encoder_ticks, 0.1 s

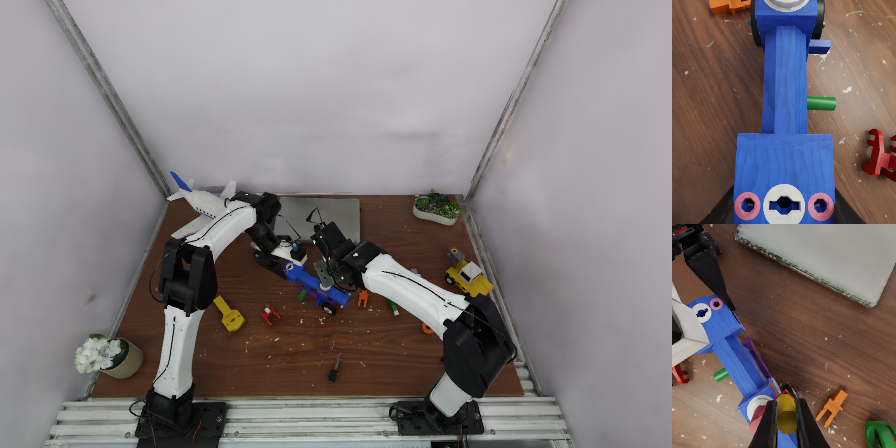R joints 42 94 75 -40 9 13, 326 -46 162, 50 22 -84, 45 -89 3, 14. L joints -20 133 117 -82 31 102, 367 76 89, -27 -46 -85, -87 50 1, 52. Camera -120 -53 896, 63 -1 -78, -1 -100 1
2521,3114,2906,1590,2150,2193,14,1817,3562,3375,1120,2406,3212,52

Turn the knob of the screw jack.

2552,3122,2924,1549,2130,2208,13,1827,3568,3376,1152,2390,3168,38
